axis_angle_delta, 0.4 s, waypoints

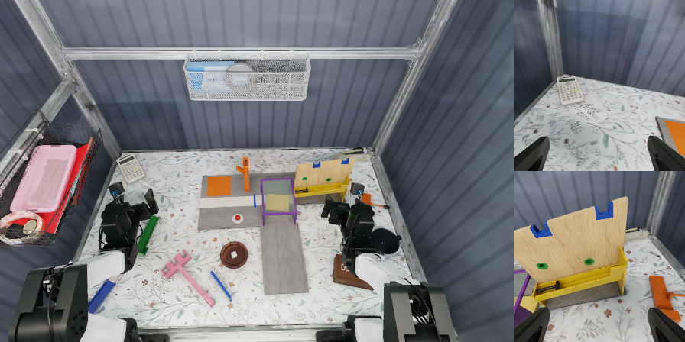R 381 -323 160, 94 -9 -32, -13 -99 -10, 88. L 407 345 170, 96 16 -21, 18 -98 10, 88. Camera -113 -45 925, 63 0 -78, -2 -100 -1

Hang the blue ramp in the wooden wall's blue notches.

right position: -4.9 0.9 2.1; rotation: -0.03 0.98 0.19 21.3
left position: -5.3 -2.3 0.6; rotation: 0.00 0.97 -0.23 22.7
